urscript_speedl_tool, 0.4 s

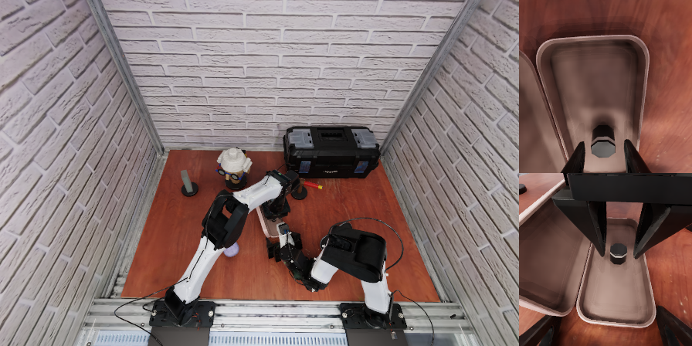R 89 888 386, -33 42 85, 93 0 36, 90. L 75 870 462, 0 100 0, 97 0 24, 36. Camera 900, 1 78 62, 100 -2 0

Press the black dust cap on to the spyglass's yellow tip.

speedl(in_tool([0.000, 0.000, 0.000, 0.00, 0.00, 0.00]), a=5) # right
rq_move(7) # right
speedl(in_tool([0.000, 0.000, 0.000, 0.00, 0.00, 0.00]), a=5) # left
rq_move(155) # left
